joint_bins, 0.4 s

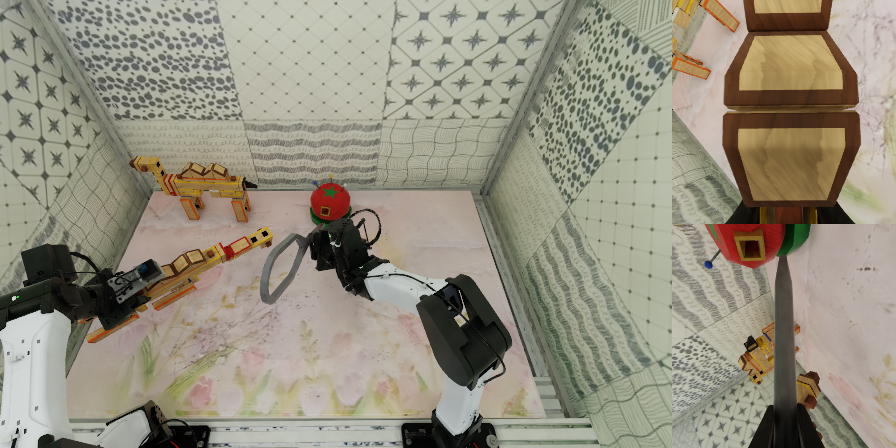R joints 34 102 62 16 -2 114, 433 -10 150, 72 54 -43, -56 11 -82, 16. L joints 27 60 62 -64 26 79, 248 347 204, 55 -21 -81, -75 -56 -37, 31. Camera -107 -68 869, 63 0 -77, -1 -100 0

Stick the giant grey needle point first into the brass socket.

128 128 128 129 126 128 0 128 128 128 128 128 128 0
